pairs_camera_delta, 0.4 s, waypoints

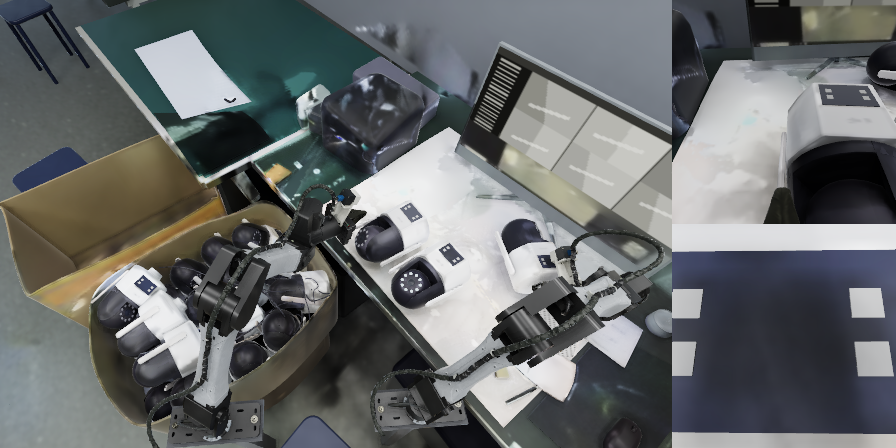R 527 162 973, -11 -4 99, 99 -4 11, 47. L 70 -26 1036, 82 -32 47, 54 69 -48, 0. Camera 981, -1 -55 -83

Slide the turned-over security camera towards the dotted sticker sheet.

R: position x=+36 y=-8 z=+8 rotation rx=+3.2 ry=+5.5 rz=+1.2 grip=-43 | L: position x=+0 y=+0 z=+0 rotation rx=+0.0 ry=-0.1 rz=+0.0
